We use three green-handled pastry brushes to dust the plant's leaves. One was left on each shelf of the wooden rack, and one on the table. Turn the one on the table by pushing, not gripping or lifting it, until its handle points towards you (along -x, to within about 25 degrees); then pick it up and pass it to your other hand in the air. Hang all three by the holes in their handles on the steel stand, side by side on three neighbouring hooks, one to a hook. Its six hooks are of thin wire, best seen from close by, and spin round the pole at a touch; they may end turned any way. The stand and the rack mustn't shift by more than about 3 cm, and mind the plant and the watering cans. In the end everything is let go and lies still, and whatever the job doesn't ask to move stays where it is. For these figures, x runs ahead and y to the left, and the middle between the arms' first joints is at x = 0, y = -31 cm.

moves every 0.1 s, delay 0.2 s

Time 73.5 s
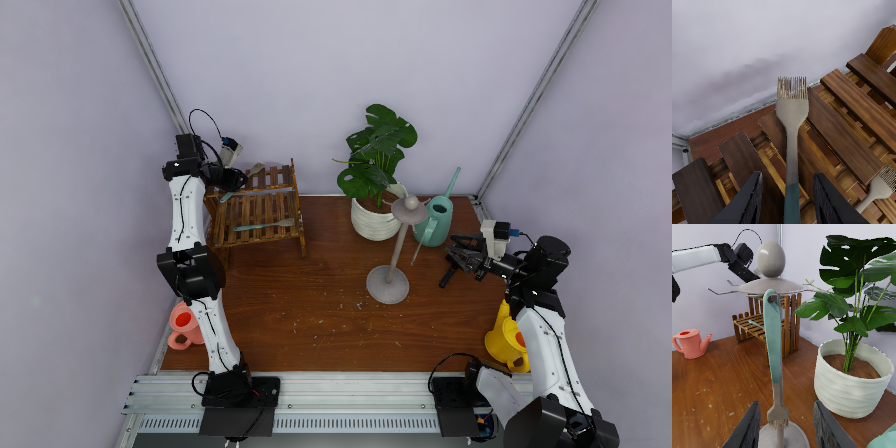C551 R568638350416503554554500584038 L425649420535565568589500454038

R500501494 L500504503
R498501496 L500504501
R498500496 L500504500
R498500497 L500504500
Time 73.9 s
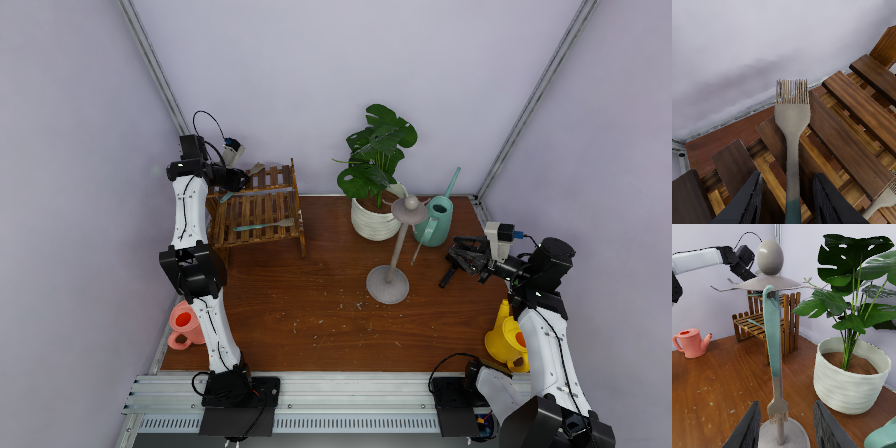C551 R569638349416503554554501584038 L425650422536564568589500453038

R498500497 L500504500
R498500497 L500504500
R499500498 L501504499
L501503499
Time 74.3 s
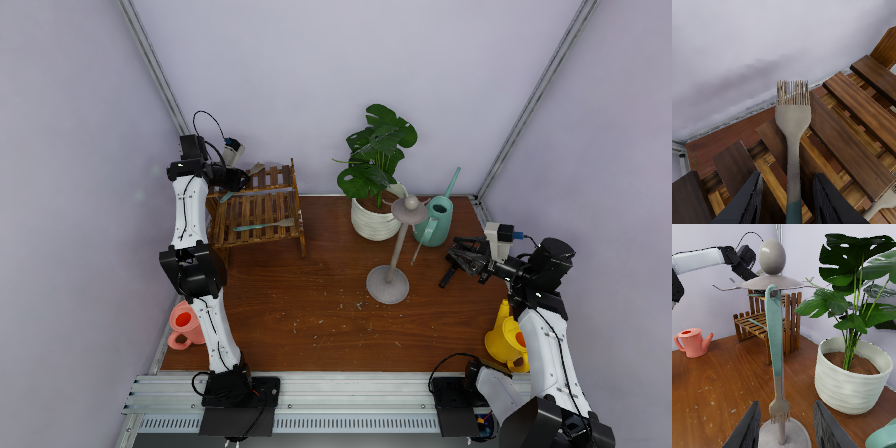C551 R569638348416503553553501584038 L425650422536564568589500453038

L500504499
L500504499
L500504499
L500503499
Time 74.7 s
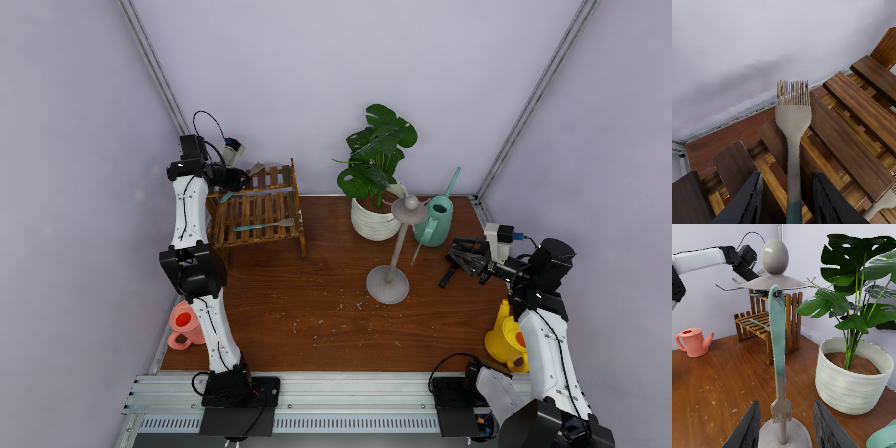C551 R569638348415503553553501585038 L425650422536564568589500453038

L500503499
L500503499
L500503499498500499462
L501503499498500499462
L500503498498500500484
L499503497498499500492
L499503497498499500492
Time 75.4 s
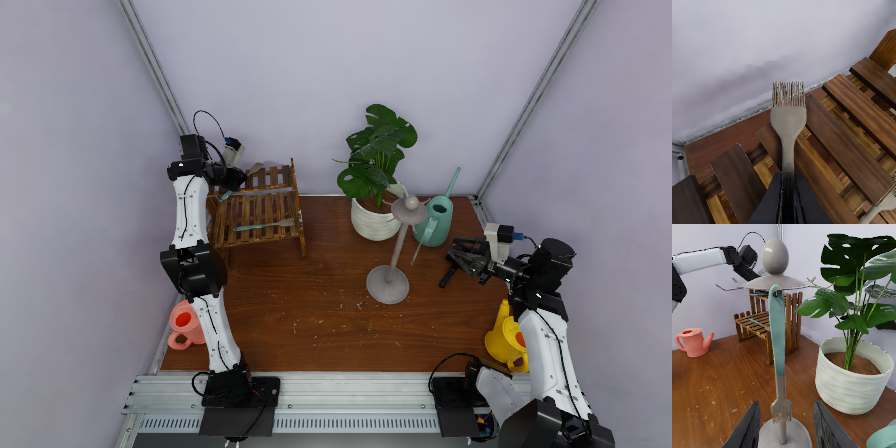C551 R569638348415503553553501585038 L426651423536564568588500453009

L499503497498499500492
L500493488
L501484478
L507476467497499498492
L513468457495499496492
L512468462497500496492
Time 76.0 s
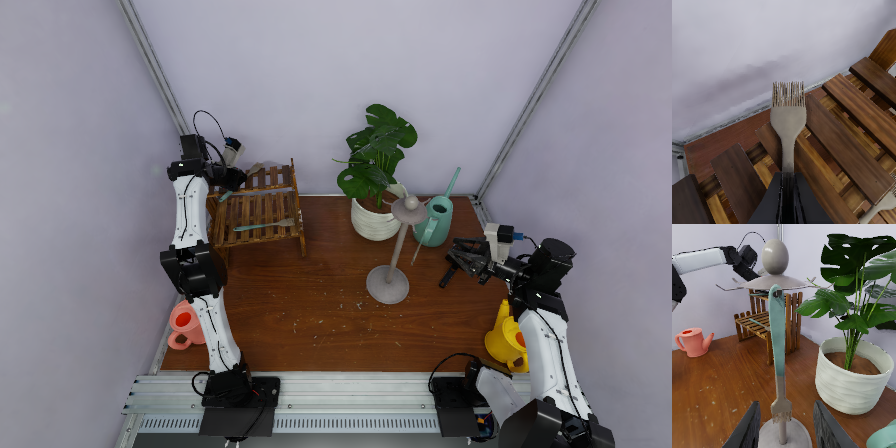C551 R569638348415503553553501585038 L426650422536564567588499453009

L520467464497500494492
L528465465498500491492
L536463461497500488492
L532463467499501490492
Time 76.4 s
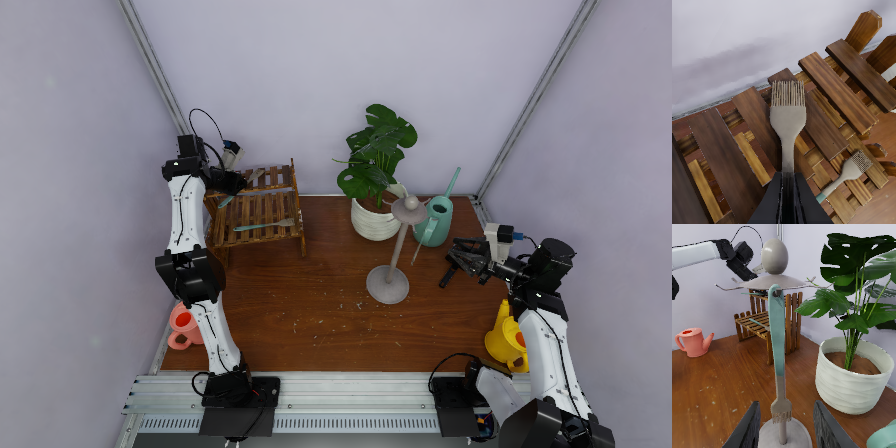C551 R569638348415503553553501585038 L429649412538570561589490456009

R494501498503503499500 L533461468500501488492
R488503495507504497500 L534460468500501487492
R484505493510506496500 L538457464500500485492
R488503495509506496500 L533456469503501488492
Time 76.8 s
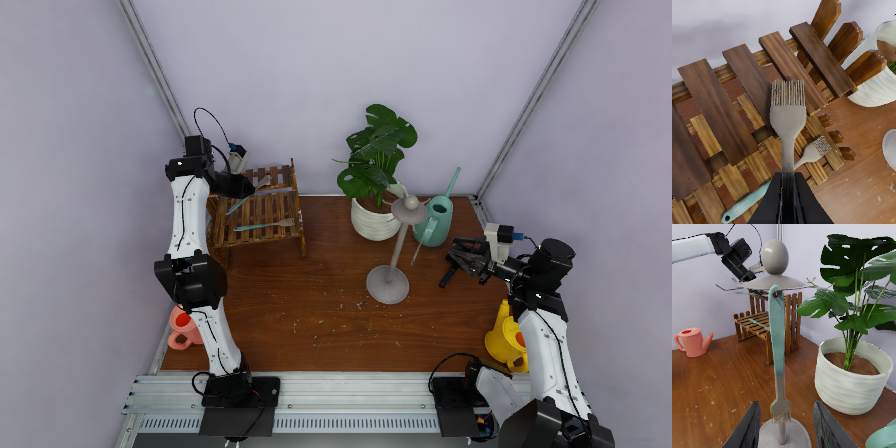C551 R568638348416503554554500584038 L437648404543573553589477459009

R490503498510508496505 L535456469503501487492
R489505500511509496505 L535456469503501486492
R485508498512509496500 L539456465501500484492
R490504500510509497500 L532456471504501486492
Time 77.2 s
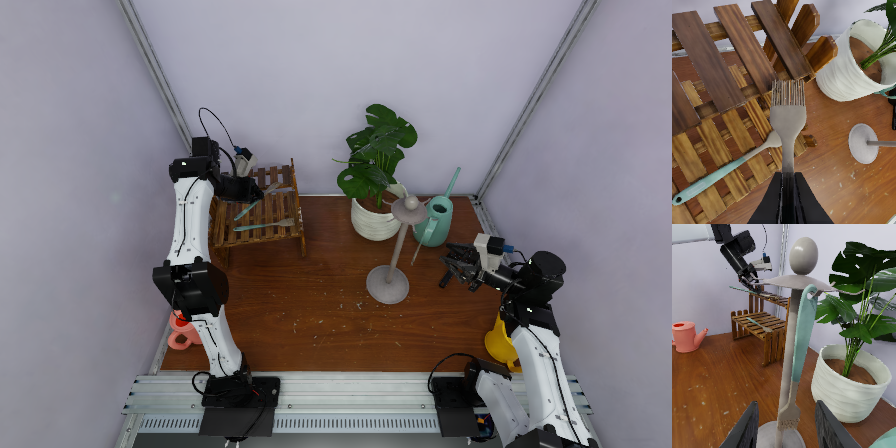C551 R563640344417501555555489583041 L446645395549574546587465464009

R490503501512511496500 L534457471504500486492
R488504501513512495500 L535461471502500486492
R483507499514512495500 L541464467499500485492
R492506503510511496500 L532464475503501488492
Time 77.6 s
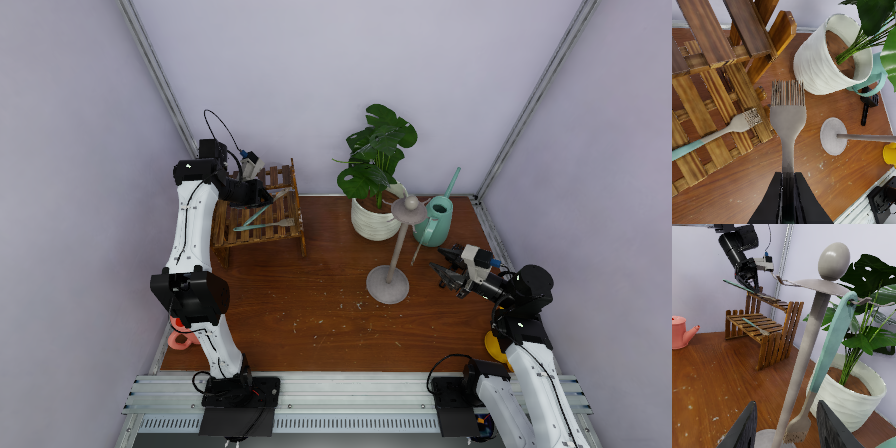C551 R556640341419498558557477579042 L455642387555573540583453471009

R490506506511513496500 L531468475502500488492
R486506505513514495500 L533473474500499488492
R477508500514513495500 L538476471497499487492
R477506502516516494500 L542478472497500488492
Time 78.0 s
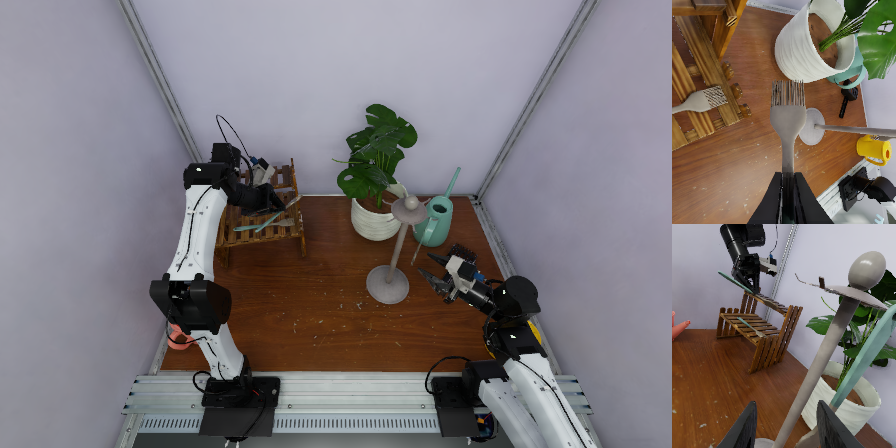C551 R549643339421495560558467574042 L464642379560573533580444478009

R479504506518519495500 L540480476497499488492
R481503508518520495500 L537482478497498489492
R481502510518521496500 L537484480496498489492
R481498509520521497500 L538485481496498488492
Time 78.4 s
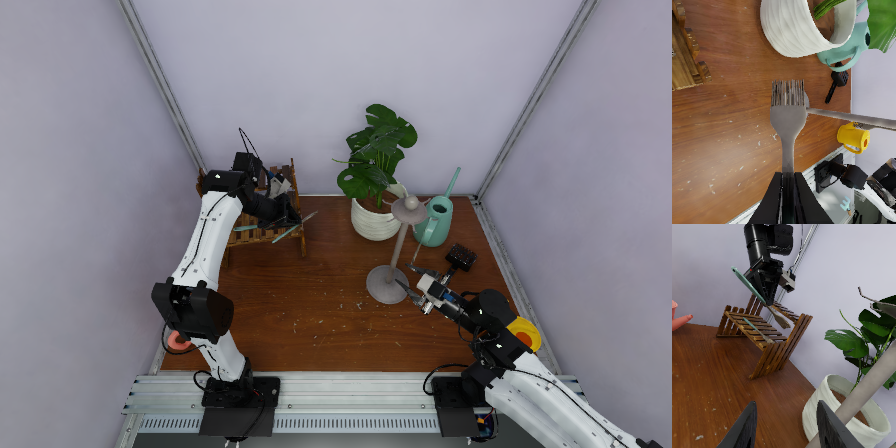C551 R536647334421492560556454568042 L476646370564574520577437490009

R482493507520520499500 L537485482497498488492
R483490505521519500500 L538486482496498488492
R483485503522518502500 L539484482496498487492
R483483500522517503500 L538483483496498487492
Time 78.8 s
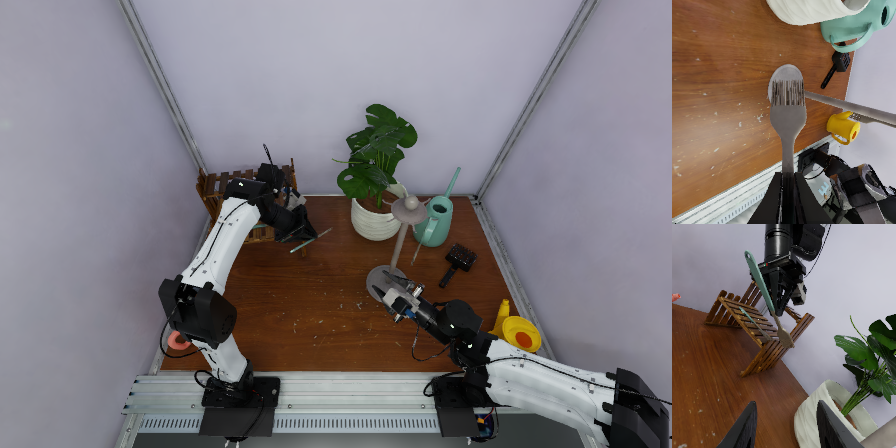C551 R523654334425493566555439557042 L487653362565576508576435504009

R487479499520515505500 L538484483496498486492
R493475500517513507500 L536483485496498486492
R497469502515512509500 L533482488498498486492
R498470501513510510500 L529478491500498486492
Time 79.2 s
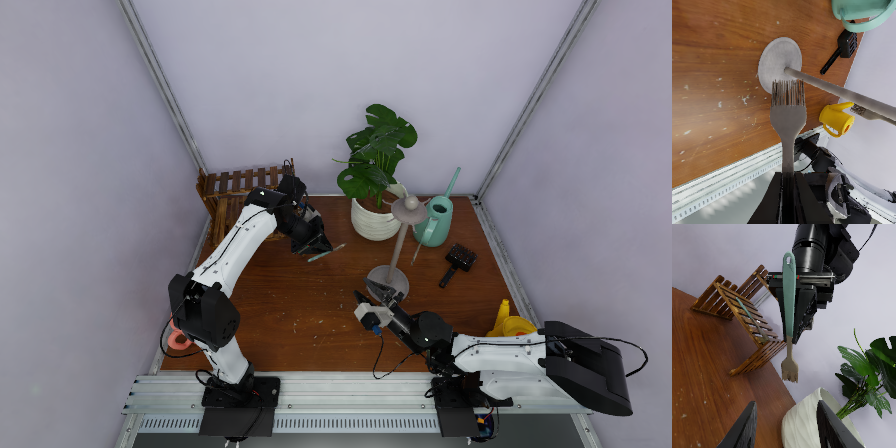C551 R513660332430489570553426541042 L497659356567575497574435516009

R501475501509507509500 L521474496503499487492
R504480501506505507500 L518473497504499487492
R506481501504504507500 L518473498505500487492
R505484501502503506500 L518476496504500488492
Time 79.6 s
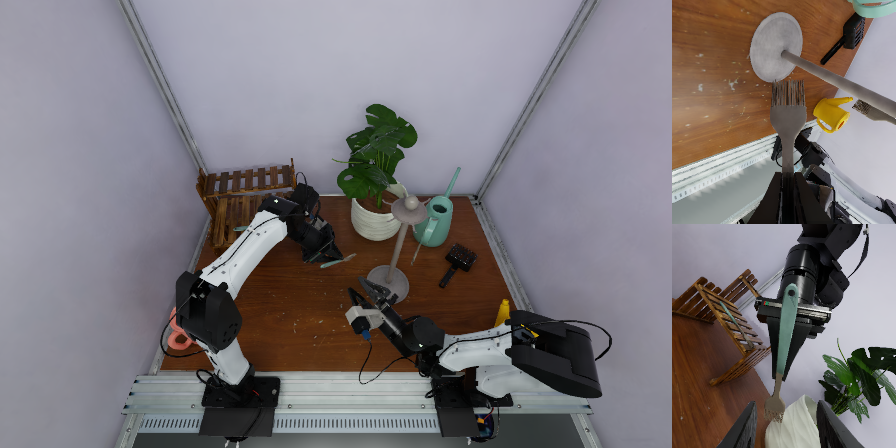C551 R510656332434480573556423530042 L504662352568572491572435525009

R504487501501503505500 L517475496504501488492
R504488500501503505500 L516475497505501488492
R503489500501502505500 L515475498505501488492
R503492500501501503500 L515476497505501489492
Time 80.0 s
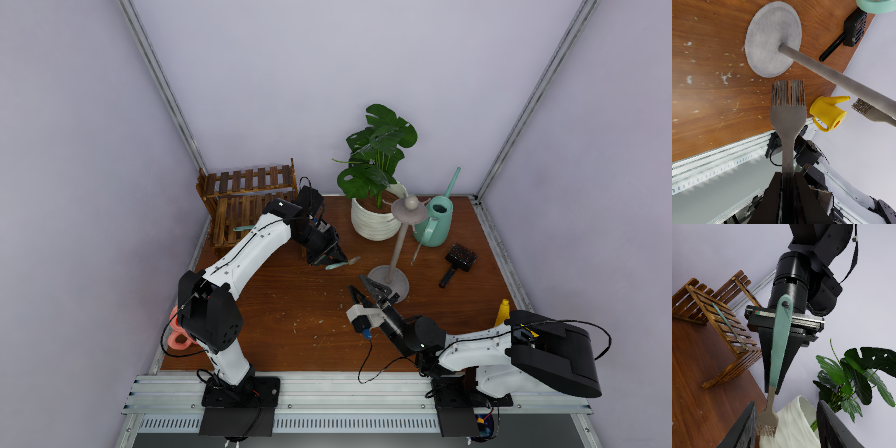C551 R510654333436478574559424528042 L507663350570571489570435529009

R502495500 L515476497505501489492
R501498500 L513475499506502489492
L510474500507502489492
L509473502507502489492
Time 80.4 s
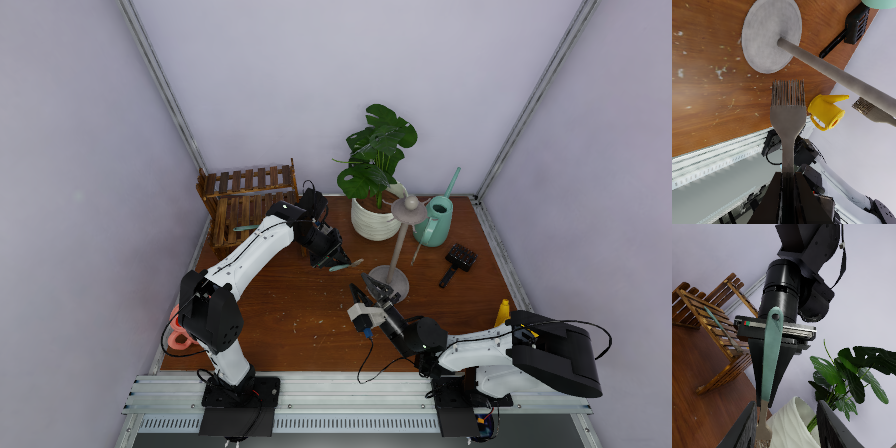C551 R511652333438475574561426526042 L509664349570570488570436532009

L508474502508502489492
L508474502508502489492
L508474502508502489492
L506476501507502491492
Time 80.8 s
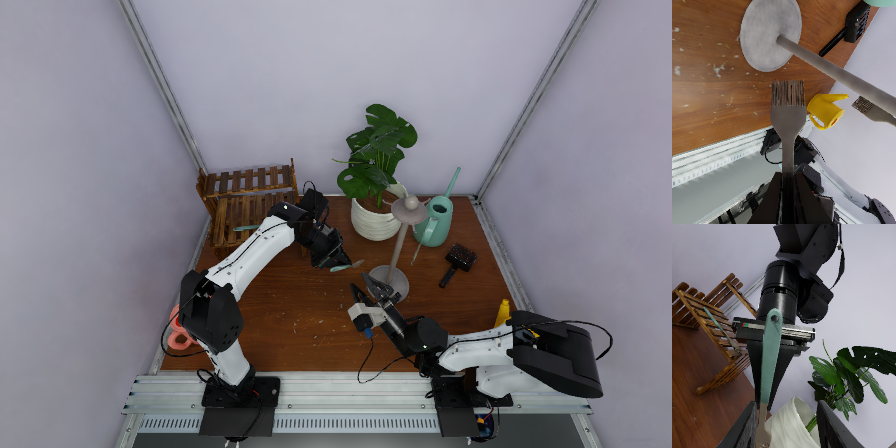C551 R511652333438475574562426526042 L509663349571569487569435532009

L504479500506501493492
L502486500504500496492
L501493501502500498492
L500499501
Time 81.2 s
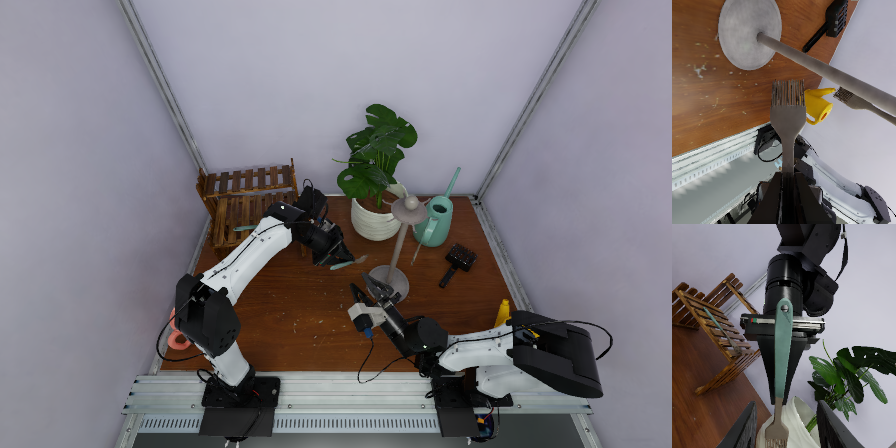C551 R511652333438475574562426526042 L511658349576564490564429527009

hold
L500502501
L500502502
L500501501
L500501502
L500501501
L500501501
L500501501
hold
L500502501
L499503501
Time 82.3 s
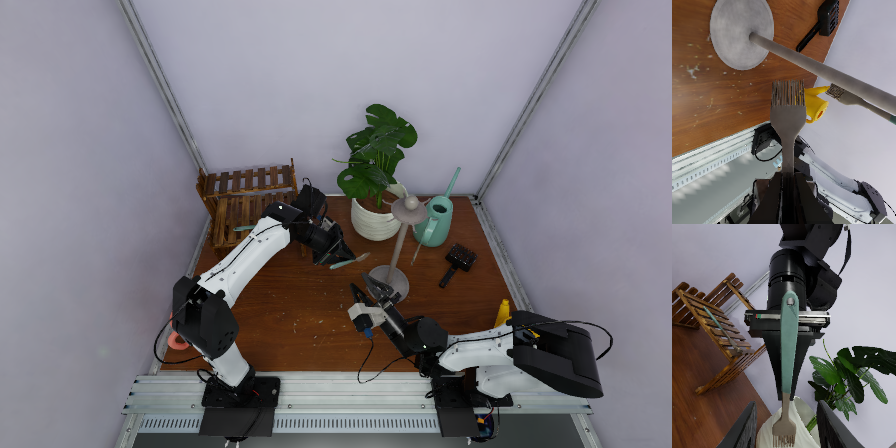C551 R511652333438475574561426526042 L511657349577563490563427526009

L499503501
L499503500
hold
hold
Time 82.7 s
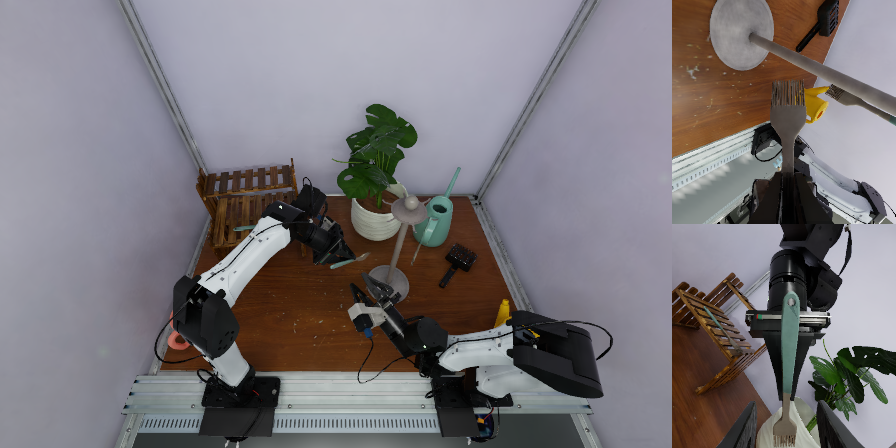C551 R511652333438475574561426526042 L512657349577563490563427526009

hold
R493496509499499501500
R488493516499499502500
R485493518498498503500
R484500517498498501500
R484506513497497499500
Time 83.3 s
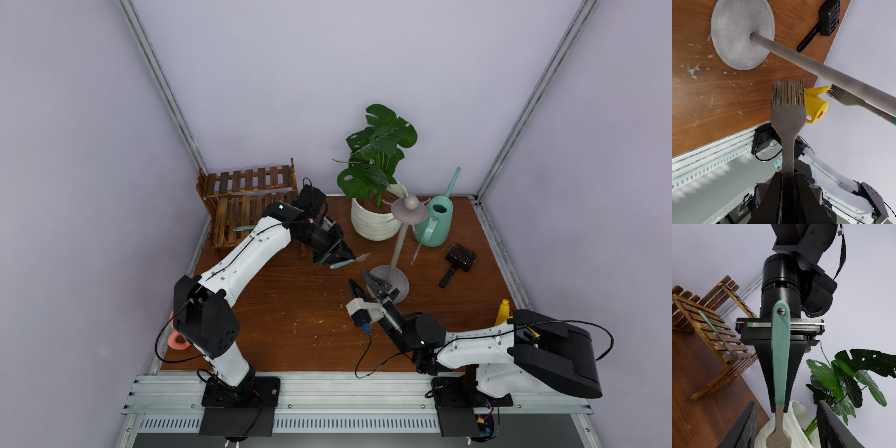C551 R510648335439473574564427525042 L511657349577563490563427527009

R485506512497497498500
R488505509498497499500
R490506508498498499496
R490508508498498498500
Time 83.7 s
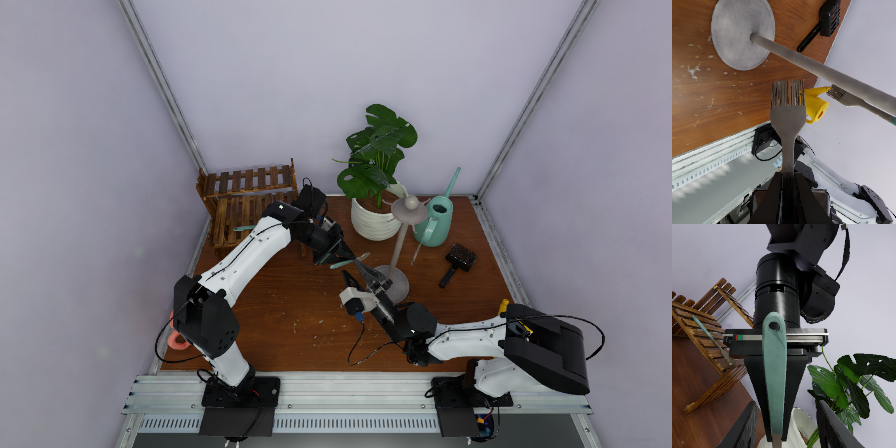C551 R506647340439472574565428526042 L511657349577563490563427527009

R490507508498498498500
R491505509
R491506508
R492508506
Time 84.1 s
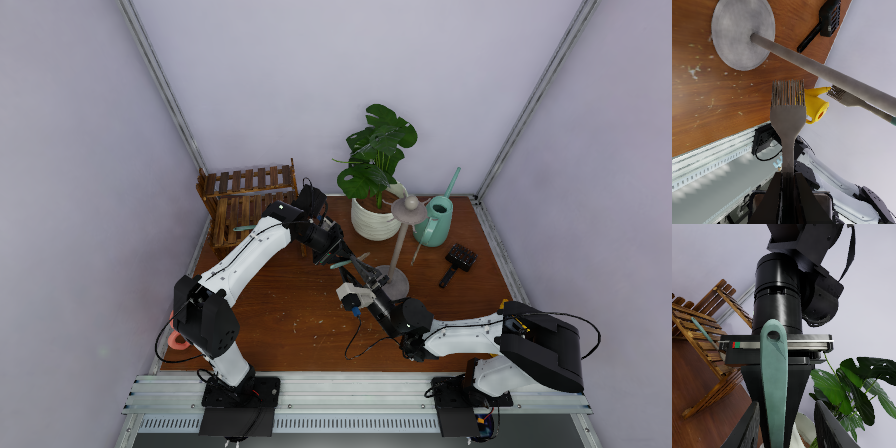C551 R504646342438472574564428527039 L511657349577564490564427527009

R494509504
R495509503498499499461
R496509503498499499461
R498506503499500500485
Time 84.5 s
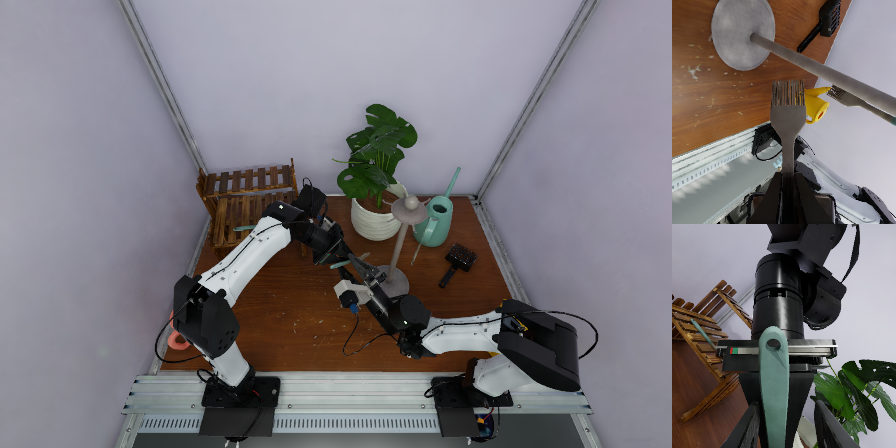C551 R503646343437473573563428528027 L512657349577563490563427527009

R500504504499501501488
R500504503499501501488
R500503503499501500488
R501502503
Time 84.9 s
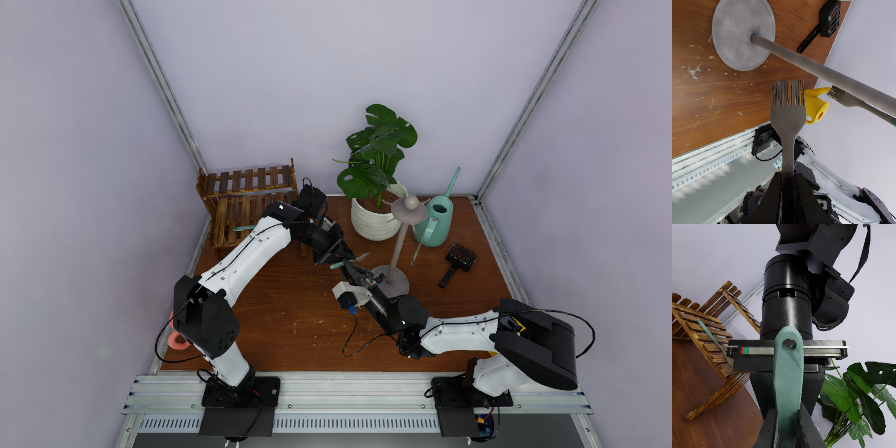C551 R502647342436474572563427529013 L511657349576564490564428527009

R501502503
R501502503
R501502503
R501502502
R501502502
R501502502
R501502502 L501499499
R501502502
R501502502
R501502502
R501502502
R501502502
R501502501
R501502501
R501502501
R501502501
R501502501
R501502501
R501501501
R501501501
R501502501
R501502501
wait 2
L501499499500500500530
L501499499500500500530
L500499500500500500522
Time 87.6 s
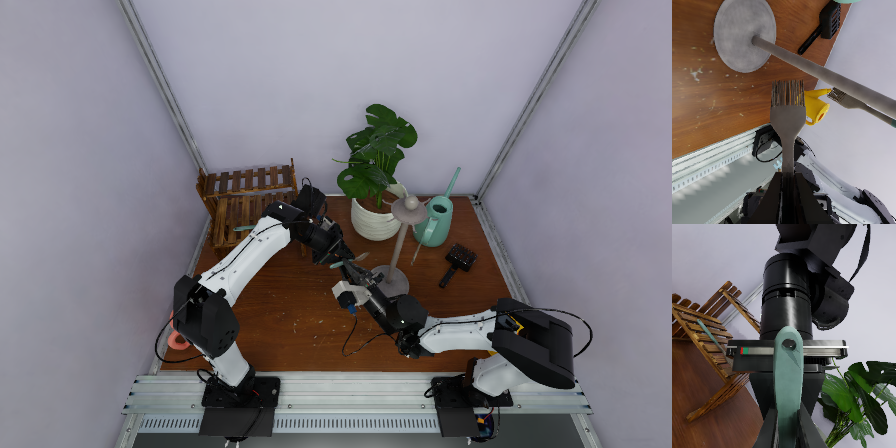C551 R502648343437474573563428529013 L511657349576564491564428527013

R493492489503494502490 L498500504
R492489487503492503490 L497501506502498501500
R493489488503493503490 L497501506502498501500
R495489490503494503490 L486491507502498501500
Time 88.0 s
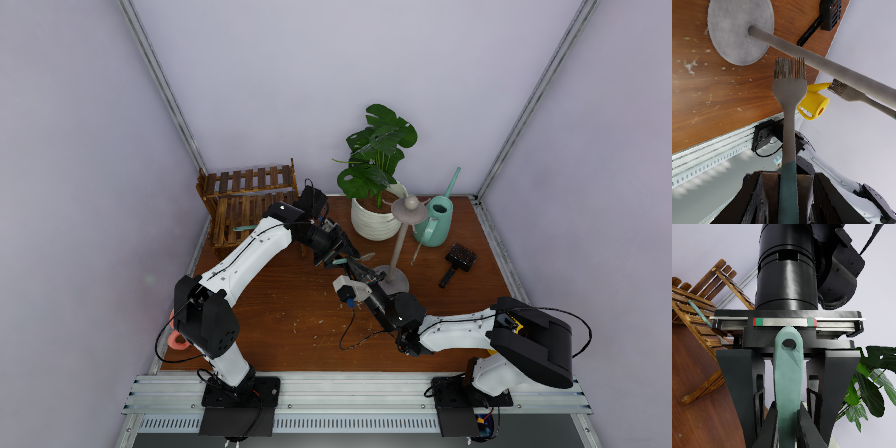C551 R504651347441479578563427527013 L512657347577563488563427526038

R496490491503495503490 L475482508502498501500
R498491493502497503490 L474480507
R507489493497502505490 L469482510502495505500
R515487493491506506490 L465489508500492509500
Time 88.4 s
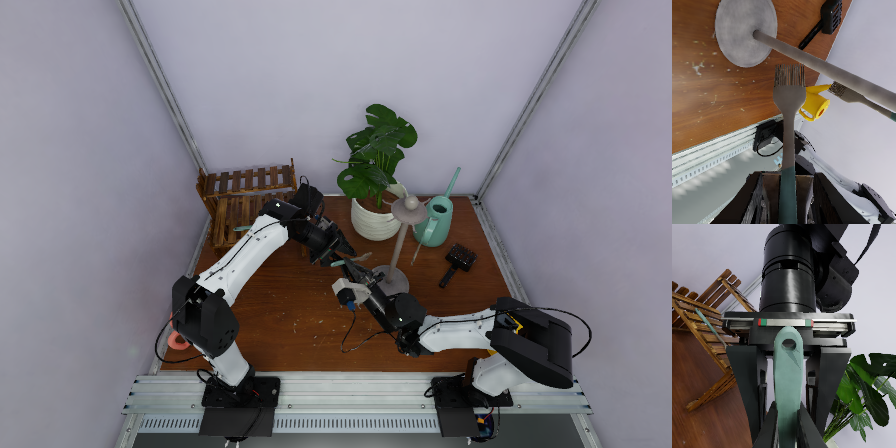C551 R503649345438477575562427529013 L508655349577564490564428527038

R518489495489508506490 L467493508500492510500
R524493498484512505490 L464501513500488514500
R526502500479514503490 L463507515500485517500
R529503498476516503490 L460511519501482520500
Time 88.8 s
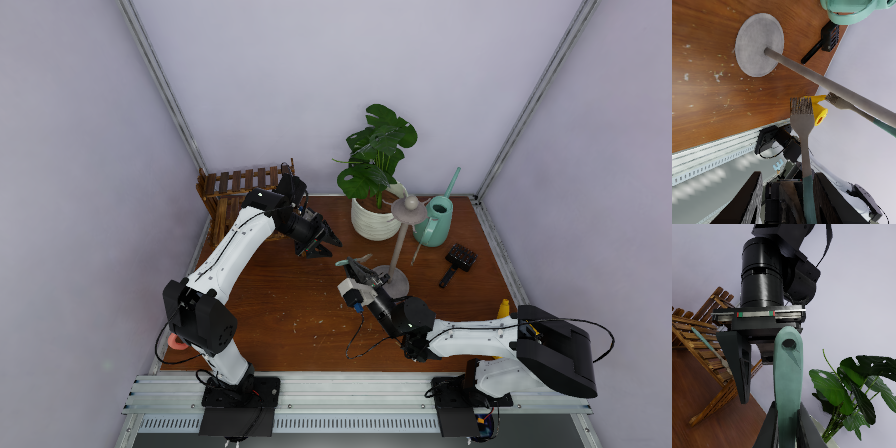C551 R505641340440473576569435531013 L499651353574568496565431531038

R531498498475517504490 L457512522501479521500
R532498499474518504490 L456511524501478522500
R533501499473518503490 L456509524502477522500
R534505498473519501490 L455509525502477523500
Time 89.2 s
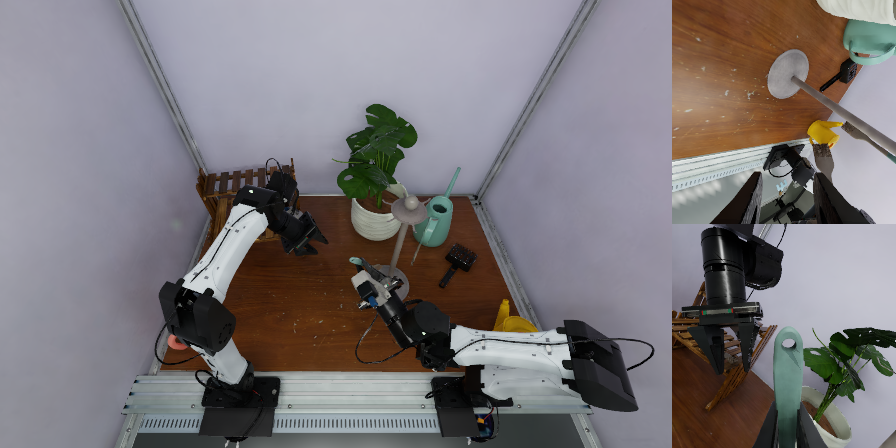C551 R513636337450483585578449536013 L489655358561579505571442541038

R534507497473519500490 L454512525501476523500
R536508495474519500490 L453513526500476523500
R538509494474518499490 L452515527500476523500
R541508493475518499490 L452517527499475524500
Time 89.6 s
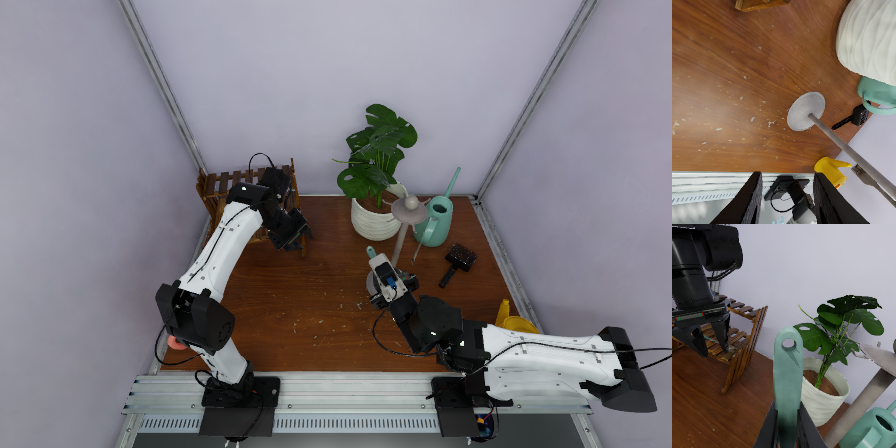C551 R520629334461501592587468537013 L478657364543589518571455554038

R543507492475519499490 L452519527499475524500
R543508491476519498490 L451518527499475524500
R544511490476519497490 L450516526499475524500
R546520501482516494490 L449515526500475524500
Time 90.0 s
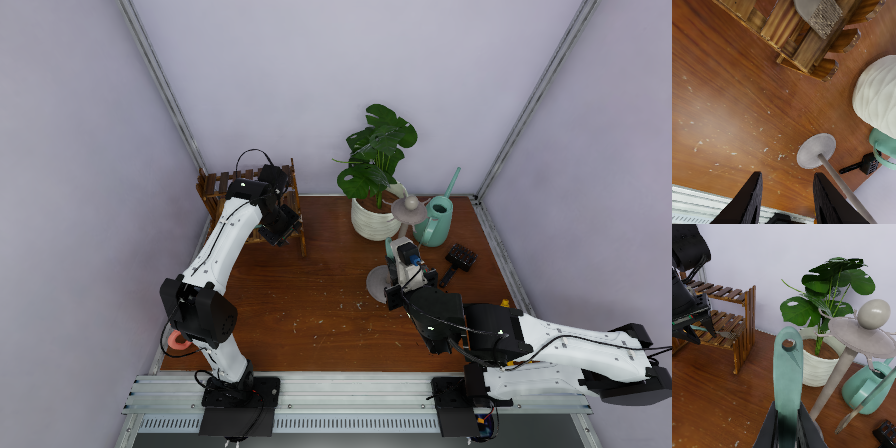C551 R528623331470521593594488533013 L467661371521595524567468567038

R547527511488512493490 L449515525500475524500
R536527511493508491490 L448514523500475525500
R523517507497504492490 L449513523500475525500
R510508502499502493490 L460509516500481520500
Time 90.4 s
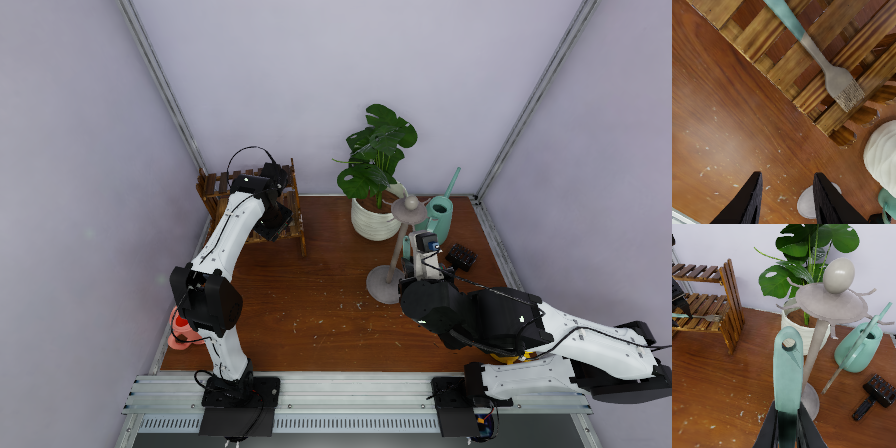C551 R538626331481537591597496522013 L456666378498596526557480580038

R506509502500502492490 L462508513500482518500
R507507502500502492490 L464507511500483517500
R507507502500502492490 L465506513500484517500
R506506502500502493490 L470507510499486515500
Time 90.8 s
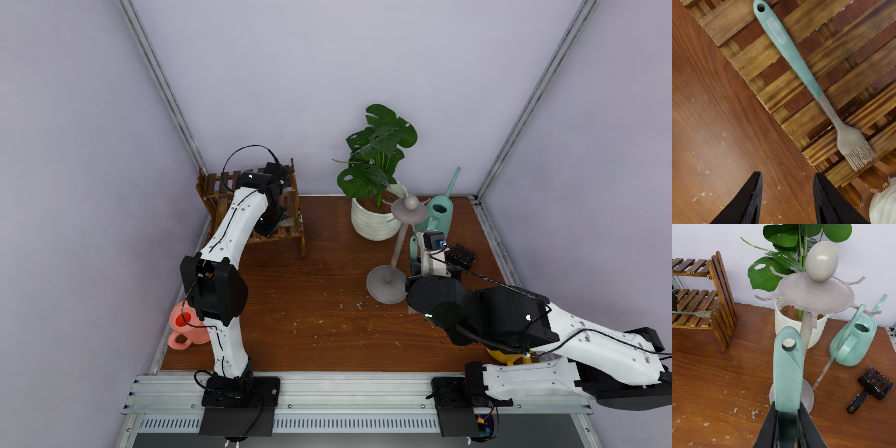C551 R540628331482539590598497521013 L447669383479595525546487588038

R504505502501502494490 L473507507499488514500
R504503502501501496490 L475505505499489512500
R504500502 L476504505499490512500
R503497502 L477504506499491511500
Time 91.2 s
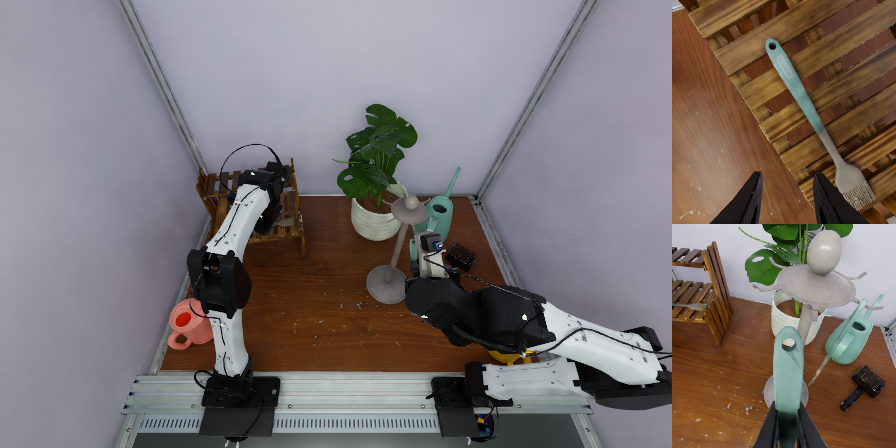C551 R541630331484541590597492521013 L442670387468592523538490592038

R503496501 L478505505499491511500
R502497501 L478505504499491511500
R501497501 L479505504499491511500
R501498500 L482504503499493510500
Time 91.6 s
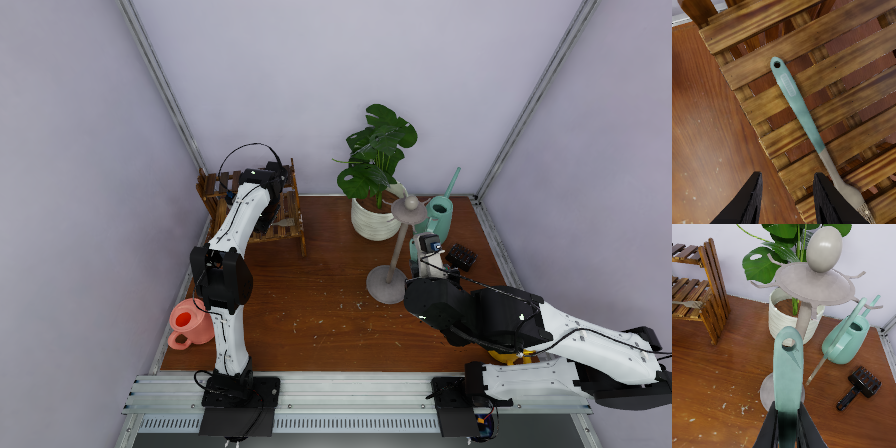C551 R541630332485541590597490521013 L438671389463590521533491594038

R500498500 L484503502498494508500
R500498500 L486502501498495507500
L487502500498496507500
L487503499498496507500
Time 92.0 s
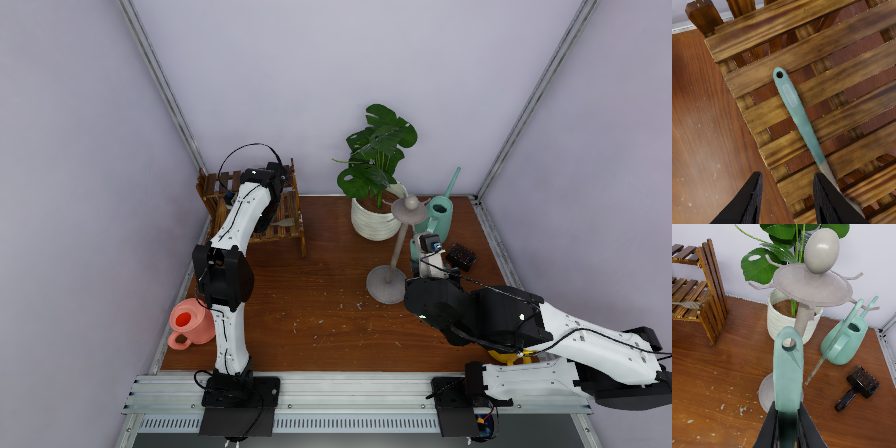C551 R542630332486541590597489520013 L437672390459589520530492595038

L488504499498496507500
L489504500498497505500
L492502500499498504500
L496499500
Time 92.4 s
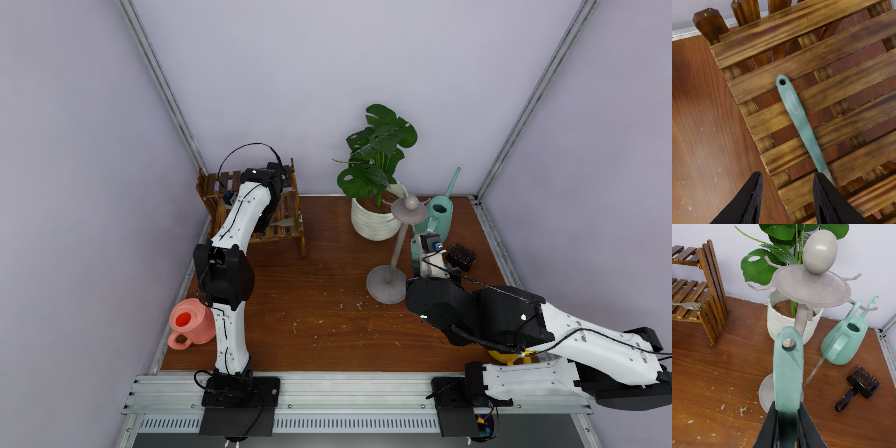C551 R542629332485540590597490520013 L435672390456588519528494596038

L499498500
L501498500
L502499500
L502499500
